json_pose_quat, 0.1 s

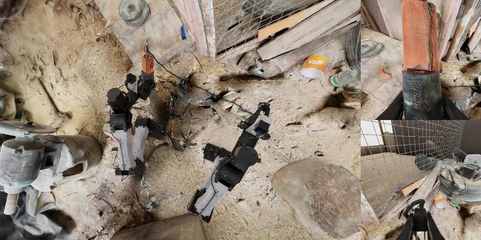R 258 -267 429, 99 -13 -11, -13 -99 1, 21. L 242 243 263, 90 -16 -40, -15 -99 5, 52. Camera 158 -122 1091, -5 17 -98, 34 -92 -18
{"right": {"position": [0.258, -0.267, 0.429], "rotation": [0.048, 0.742, -0.043, 0.667], "gripper": 0.021}, "left": {"position": [0.242, 0.243, 0.263], "rotation": [0.062, 0.835, -0.048, 0.544], "gripper": 0.052}}

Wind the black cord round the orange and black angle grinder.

{"right": {"position": [0.255, -0.202, 0.430], "rotation": [-0.033, 0.746, 0.036, 0.664], "gripper": 0.000}, "left": {"position": [0.241, 0.247, 0.258], "rotation": [0.014, 0.832, -0.007, 0.554], "gripper": 0.011}}
